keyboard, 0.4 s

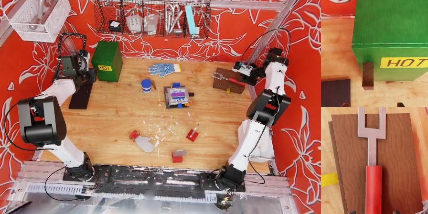R 465 741 628, -29 85 45, 39 -32 86, 34. L -343 701 616, 8 61 79, 100 0 -10, 44. Camera 857, 2 86 50, 100 -2 0

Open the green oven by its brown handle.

R> x1 L> a4 f4 q1
